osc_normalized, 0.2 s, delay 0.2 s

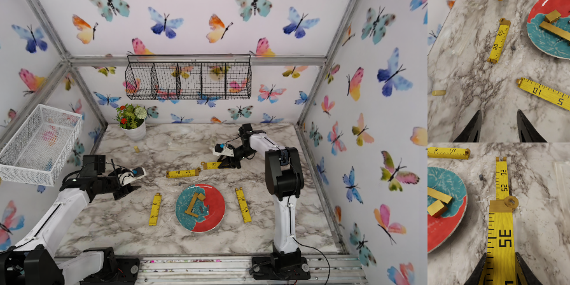R 409 -98 78, -6 75 -66, 100 7 -1, 30. L 282 238 148, 48 -46 -75, -86 -39 -32, 43. Camera -121 -63 884, 63 -1 -77, -1 -100 0

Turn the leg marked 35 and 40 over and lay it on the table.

[-0.001, -0.004, -0.028, 0.004, 0.004, -0.009, 0.50, 0.032, 0.058, -0.023, 0.027, 0.220, 0.339, 0.07]
